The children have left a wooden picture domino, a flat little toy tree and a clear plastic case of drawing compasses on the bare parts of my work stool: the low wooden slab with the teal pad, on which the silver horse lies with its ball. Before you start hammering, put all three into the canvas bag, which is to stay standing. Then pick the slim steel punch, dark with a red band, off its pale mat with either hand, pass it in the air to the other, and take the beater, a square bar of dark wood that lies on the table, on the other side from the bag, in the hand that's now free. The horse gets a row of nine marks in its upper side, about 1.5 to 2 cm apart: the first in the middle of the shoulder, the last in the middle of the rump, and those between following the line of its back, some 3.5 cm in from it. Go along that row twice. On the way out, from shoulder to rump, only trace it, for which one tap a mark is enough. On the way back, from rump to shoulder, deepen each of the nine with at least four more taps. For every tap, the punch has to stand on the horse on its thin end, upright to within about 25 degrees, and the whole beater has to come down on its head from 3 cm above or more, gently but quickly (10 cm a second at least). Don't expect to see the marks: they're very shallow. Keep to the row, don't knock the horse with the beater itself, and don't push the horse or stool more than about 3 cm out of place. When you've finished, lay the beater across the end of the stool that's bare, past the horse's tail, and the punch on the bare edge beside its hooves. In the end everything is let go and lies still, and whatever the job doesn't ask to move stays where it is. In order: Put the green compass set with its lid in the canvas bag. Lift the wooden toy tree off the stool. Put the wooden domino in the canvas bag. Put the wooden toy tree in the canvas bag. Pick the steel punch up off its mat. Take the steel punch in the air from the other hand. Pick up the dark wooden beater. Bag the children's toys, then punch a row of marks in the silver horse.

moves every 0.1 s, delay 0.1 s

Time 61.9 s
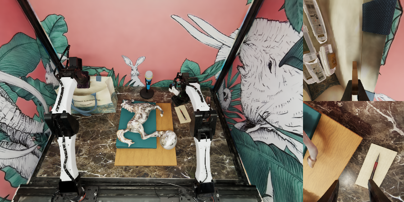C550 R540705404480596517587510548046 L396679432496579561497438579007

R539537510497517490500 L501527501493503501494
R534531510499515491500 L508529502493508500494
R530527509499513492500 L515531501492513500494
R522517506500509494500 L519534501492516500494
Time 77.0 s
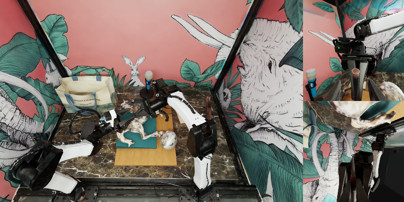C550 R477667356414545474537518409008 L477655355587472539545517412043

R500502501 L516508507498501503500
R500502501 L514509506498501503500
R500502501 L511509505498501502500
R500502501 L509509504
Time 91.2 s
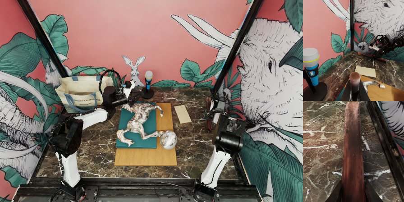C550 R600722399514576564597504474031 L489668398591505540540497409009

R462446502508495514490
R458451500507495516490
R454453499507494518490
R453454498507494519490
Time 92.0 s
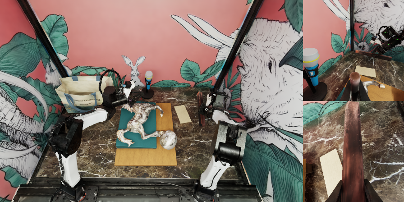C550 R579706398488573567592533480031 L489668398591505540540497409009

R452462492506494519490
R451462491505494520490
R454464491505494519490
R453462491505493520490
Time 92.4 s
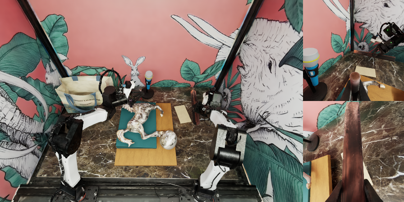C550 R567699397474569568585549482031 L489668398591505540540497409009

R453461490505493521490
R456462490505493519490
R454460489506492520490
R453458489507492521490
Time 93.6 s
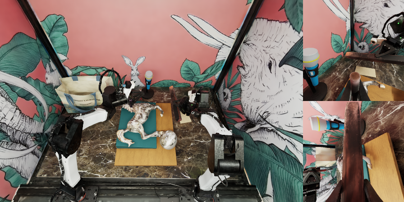C550 R532682391436545562549586487031 L489668398591505540540497409009

R458448489508491520490 L499510500
R461449489508491519490 L499513499
R460447489508490520490 L499520499
R461446489508491520490 L499526500
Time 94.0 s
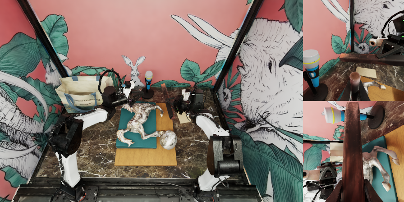C550 R520676390426534558533593488031 L488667398591504540540499409009

R464449490508491519490 L500527501
R467452491508492517490 L500529502497500501492
R472458493508493515490 L501530501496500501492
R476464495507494513490 L500529501495500502492
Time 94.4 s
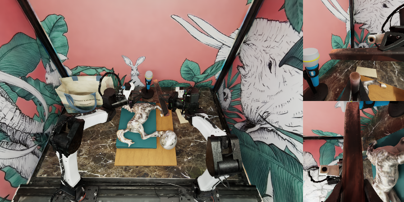C550 R510666389418520554518598490031 L488669398591503540540500409009

R480469496507494511490 L500526501495500502492
R483473497506495510490 L501525501495500502492
R486474497507495508490 L500525501495500502492
R487473496508496507490 L500527501494500502492
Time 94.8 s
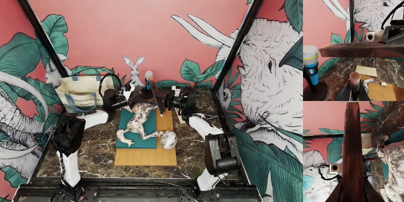C550 R505663390415513551508599488031 L488671398591503540540499409009

R488472496509496506490 L500529501493500503492
R488472496510496506490 L500530501492500503492
R488472497510496506490 L500531501491500504492
R490473497510497505490 L500531501491500504492
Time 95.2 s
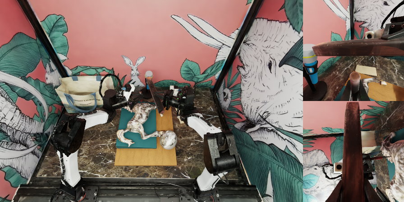C550 R502661390414509550504599488031 L488672398591504540540499409009

R492474497510497504490 L500530501491500503492
R495474497510498503490 L500528501492500503492
R496475497511498502490 L500527501493500503492
R496476497510498502490 L500527501493500503492
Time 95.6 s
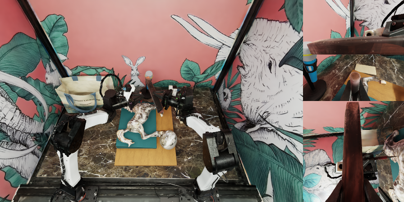C550 R501661390413508549501599487031 L488673398591505540540497409009

R496476497510498501490 L500526501493500503492
R497478497510498501490 L500524500493500502492
R498483497508498501490 L500516499495500502492
R499490497505499500490 L500512499497500501492
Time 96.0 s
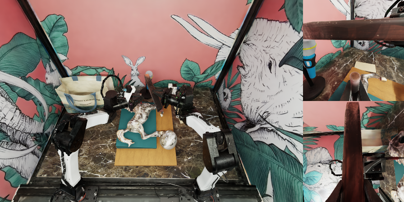C550 R500657390413504549500600492031 L488677398591508540541495409009

R500495498 L500512499497500501492
R500497498 L500512499496500501492
R500497499 L500511500496500502492
R501497499 L500511500496500502492
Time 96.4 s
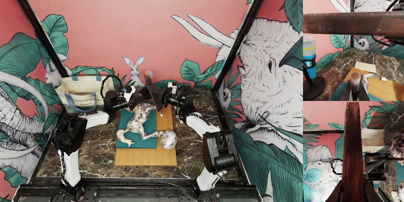C550 R500656389412503548500600495031 L488677398591507540541496409009

R501497499 L500511500496500502492
R501498499 L500511500496500501492
L500510500496500501492
L500509500497500501492
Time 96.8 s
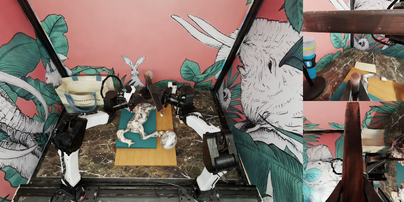C550 R499655389412502548501600496031 L488677398591507540541496409009

L501509500497500501492
L500509500497500501492
L500509500497500501492
L501509500497500501492
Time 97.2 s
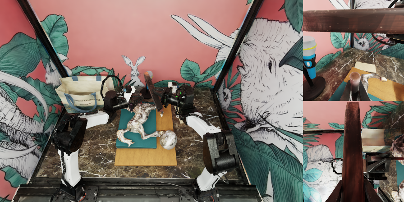C550 R500655389412503548501600496031 L488677398591507540541496409009

L501509500497500501492
L501509500497500501492
L501509499497501501492
L501509499497501501492
L501509499497500501492
R495498498 L500509500497500501492
R490496497 L500509500497500501492
R481492494 L501509499497500501492
R475488492 L501509499497500502492
R472486492 L501509499497500502492
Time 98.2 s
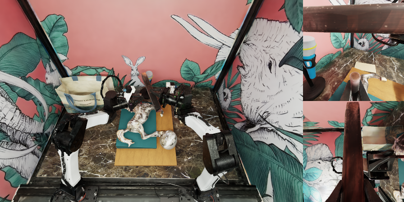C550 R495654387411503546501600496031 L488677398591507540540496409009

R472486492 L501509499497500501492
R478490496500503500490 L501509499497500501492
R484494499499504500490 L501509499497500501492
R493514502499504500490 L501509499497500502492
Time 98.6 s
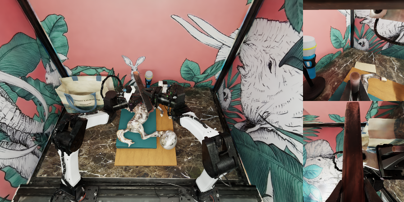C550 R485649384410502544501600497031 L488677398591507540540496409009

R499531504499504500490 L501509499497500502492
R502545504499503500490 L501509499497501501492
R501557504498503499490 L501509499497500501492
R500560506 L501509499497500501492
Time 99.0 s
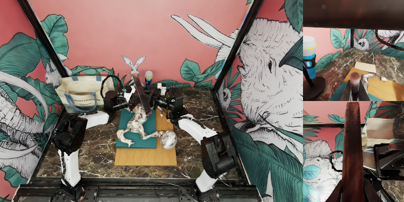C550 R485653383411501546500600497031 L488677398591507540540496409009

R500562507 L501509500497500502492
R500531505 L501509499497500502492
R501499503 L501509499497500501492
R501486503 L501509499497501501492
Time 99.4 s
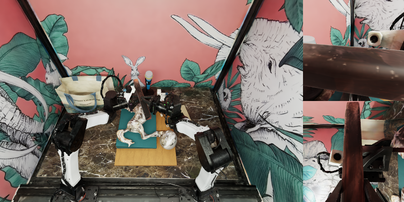C550 R484664384412501547500600498031 L488677398591507540541495409009

R501484503 L501509499497501501492
R501464502 L500492500501500500492
R501451501 L500475502505500499492
R501463501 L500475502504500499492
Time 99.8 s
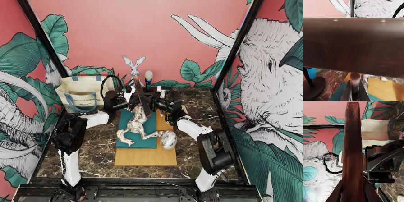C550 R484656384412502547501600497031 L488677398591507540540495409009

R502481500 L500476501504500499492
R501505500496501499490 L500476500505500498492
R500520503493501498490 L500476500506500498492
R499519504494501498490 L500476500506500498492
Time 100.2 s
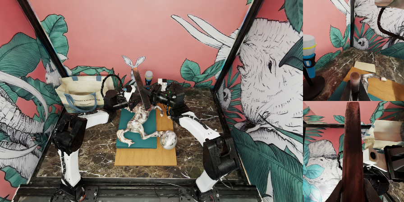C550 R485644384412499547499600501031 L488677398591508540540494409009

R499517504495501498490 L500476500506500498492
R499515504496501499490 L499477499506500498492
R499514504497501499490 L499477499506500498492
R499512503 L499478499507500498492
